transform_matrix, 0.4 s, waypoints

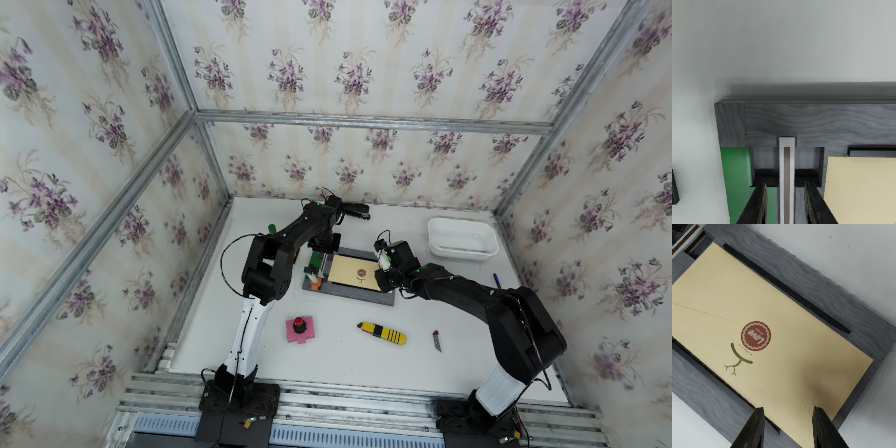R 360 -66 77, 50 28 -82, 50 -87 1, 30. L 460 127 49, 17 -2 -99, -11 -99 0, 26. Camera -127 58 889, 65 4 -76, 7 -100 1
right matrix: 0.708 0.496 0.503 0.360 0.408 -0.868 0.281 -0.066 0.576 0.006 -0.817 0.077; gripper: 0.030
left matrix: 0.979 -0.111 0.170 0.460 -0.110 -0.994 -0.018 0.127 0.171 -0.001 -0.985 0.049; gripper: 0.026

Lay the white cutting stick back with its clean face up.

right matrix: 0.708 0.496 0.503 0.360 0.408 -0.868 0.282 -0.066 0.577 0.006 -0.817 0.077
left matrix: 0.978 -0.113 0.174 0.464 -0.112 -0.994 -0.018 0.127 0.175 -0.002 -0.985 0.023
